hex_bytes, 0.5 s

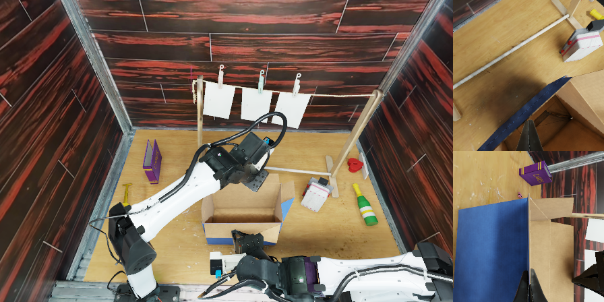R 26 678 240, -46 43 78, -2 -88 47, 3. L 92 632 411, 39 81 44, 75 0 -66, 0. Camera 893, 0 78 63, 100 0 0

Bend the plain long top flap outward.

800800800800800800FFF88074A8D47F87FF800FE8
